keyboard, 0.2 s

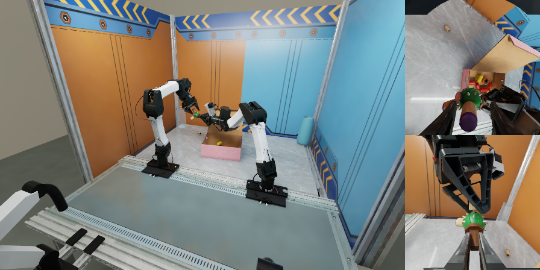R -7 386 1230, -86 -7 51, 51 -18 84, 14. L -51 355 1252, 50 80 34, 86 -50 -10, 52. Camera 634, 0 39 92, 100 0 0

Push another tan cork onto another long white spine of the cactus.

R> x14 L> a3 r5 s2
